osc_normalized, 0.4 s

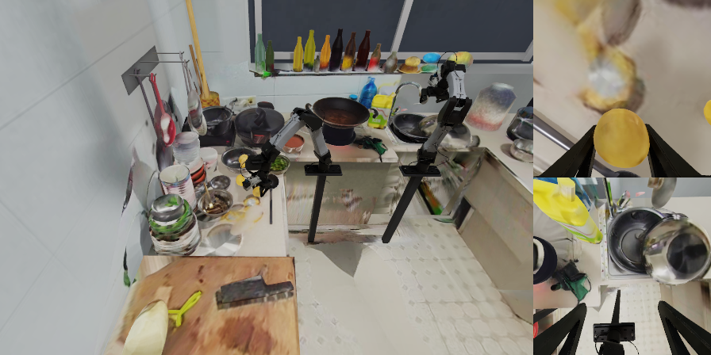R 268 -328 310, 45 -1 -89, -2 -100 0, 92. L -196 647 21, -20 22 -95, 76 65 -1, 60. Camera -1185 580 1019, 74 2 -67, 2 -100 -1

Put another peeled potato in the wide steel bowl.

[0.000, 0.000, 0.000, 0.000, 0.000, 0.000, -1.00, 0.053, 0.022, 0.385, -0.016, -0.009, -0.063, 0.58]
